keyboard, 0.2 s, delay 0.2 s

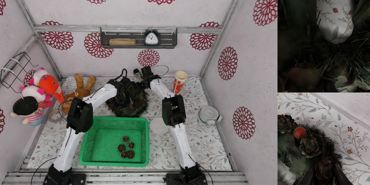R 8 793 728, -37 78 50, 81 0 59, 38. L -83 823 560, 16 98 8, 97 -17 15, 0. Camera 873, 1 76 65, 100 -1 0

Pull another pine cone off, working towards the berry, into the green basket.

R> a1 r45 s1 i3 j1 x38
